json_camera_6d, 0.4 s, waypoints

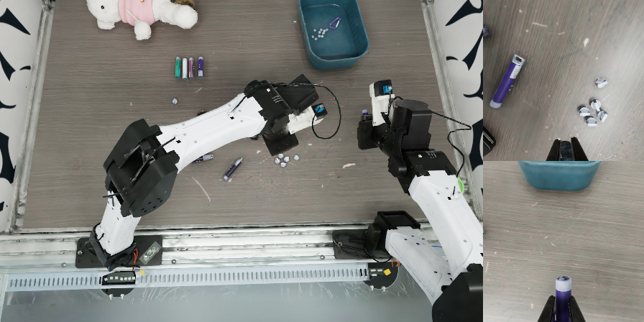R 301 -100 834, -9 -45 89, 99 -16 2, 12. L 92 -54 841, 20 18 96, 38 89 -25, 11. Camera 861, 1 -29 -96
{"right": {"position": [0.301, -0.100, 0.834], "rotation": [-0.131, -0.878, -0.460, 0.988, -0.156, 0.016], "gripper": 0.012}, "left": {"position": [0.092, -0.054, 0.841], "rotation": [0.904, -0.412, -0.112, 0.377, 0.893, -0.245], "gripper": 0.011}}

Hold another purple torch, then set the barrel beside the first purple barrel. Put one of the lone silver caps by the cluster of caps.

{"right": {"position": [0.311, -0.117, 0.828], "rotation": [-0.025, -0.847, -0.531, 0.999, -0.040, 0.017], "gripper": 0.000}, "left": {"position": [0.102, -0.052, 0.871], "rotation": [0.973, -0.204, -0.108, 0.166, 0.945, -0.282], "gripper": 0.000}}
